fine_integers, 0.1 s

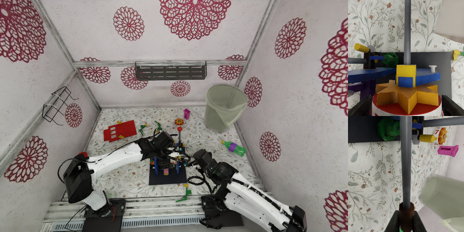R 208 -218 151, 70 1 -71, 71 0 70, 17. L 210 -52 149, 15 -49 -86, -99 -2 -16, 86. Camera -116 -46 884, 65 -3 -76, -4 -100 0
20760,-21776,15128,17651,17752,7300,1656,20962,-5177,14867,19664,-20200,6837,8590

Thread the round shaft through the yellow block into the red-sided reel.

20761,-22500,15056,17702,17430,7066,1416,20962,-5175,14867,19665,-20200,6835,8564
